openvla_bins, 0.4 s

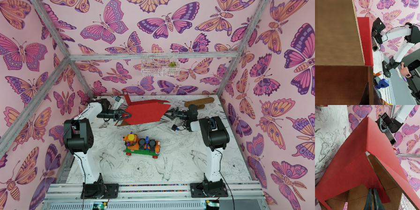R 45 55 894, -99 -12 9, 0 -58 -81, 4. L -173 64 840, 99 8 12, 11 13 -99, 3. Camera 906, -1 -63 -77

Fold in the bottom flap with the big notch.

128 127 129 128 130 130 14 128 128 128 128 128 128 0
